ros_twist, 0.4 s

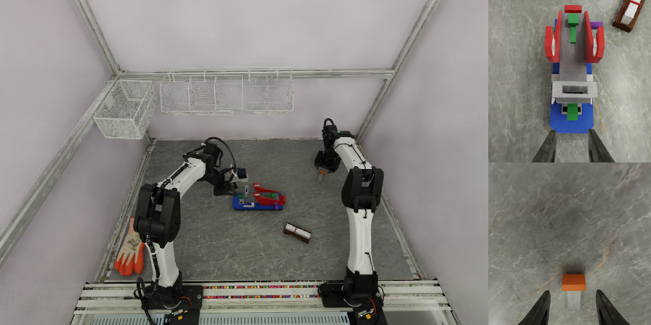R 516 -323 39, 13 -7 -99, -48 -88 0, 46. L 359 95 111, -1 -61 -79, -100 0 1, 31. Camera -118 54 881, 63 0 -78, -1 -100 -1

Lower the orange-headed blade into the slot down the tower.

right_twist: {linear: {x: -0.004, y: -0.002, z: -0.029}, angular: {x: 0.00, y: 0.01, z: 0.00}}
right_gripper: {position: 0.046}
left_twist: {linear: {x: 0.000, y: 0.000, z: 0.000}, angular: {x: 0.00, y: 0.00, z: 0.00}}
left_gripper: {position: 0.032}
